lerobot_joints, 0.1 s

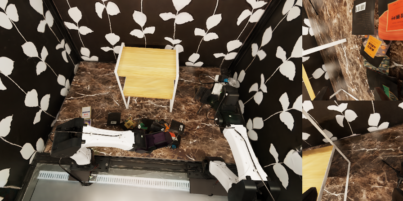R joints 1 58 46 -14 -12 18, 348 -259 258, 88 23 -42, 6 -93 -37, 94. L joints -79 94 58 -22 -40 46, 178 -48 127, 69 -29 -66, -60 26 -75, 54. Camera -117 -13 890, 52 2 -85, 6 -100 1
{"right_j1.pos": 1.3, "right_j2.pos": 57.6, "right_j3.pos": 45.9, "right_j4.pos": -13.5, "right_j5.pos": -12.4, "right_j6.pos": 18.3, "right_grip.pos": 100, "left_j1.pos": -79.3, "left_j2.pos": 93.7, "left_j3.pos": 58.1, "left_j4.pos": -22.5, "left_j5.pos": -39.6, "left_j6.pos": 45.8, "left_grip.pos": 57}

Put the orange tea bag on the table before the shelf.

{"right_j1.pos": 1.3, "right_j2.pos": 57.6, "right_j3.pos": 45.9, "right_j4.pos": -13.5, "right_j5.pos": -12.4, "right_j6.pos": 18.3, "right_grip.pos": 100, "left_j1.pos": -79.9, "left_j2.pos": 91.9, "left_j3.pos": 57.8, "left_j4.pos": -24.1, "left_j5.pos": -40.9, "left_j6.pos": 44.8, "left_grip.pos": 58}
